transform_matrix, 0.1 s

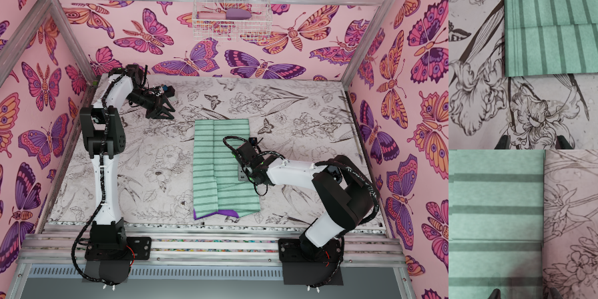R 277 -122 27, 51 4 -86, 5 -100 -2, 31. L 481 176 88, 0 -75 -67, -100 0 0, 32. Camera -183 -13 926, 52 -1 -86, 1 -100 2
right matrix: 0.861 0.051 0.506 0.277 0.035 -0.999 0.039 -0.122 0.507 -0.016 -0.862 0.027; gripper: 0.031
left matrix: 0.005 -1.000 0.000 0.481 -0.667 -0.003 -0.745 0.176 0.745 0.004 -0.667 0.088; gripper: 0.032

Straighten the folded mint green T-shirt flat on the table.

right matrix: 0.874 0.050 0.484 0.272 0.044 -0.999 0.025 -0.128 0.484 -0.001 -0.875 0.016; gripper: 0.032
left matrix: 0.003 -1.000 0.001 0.481 -0.667 -0.002 -0.745 0.176 0.745 0.001 -0.667 0.088
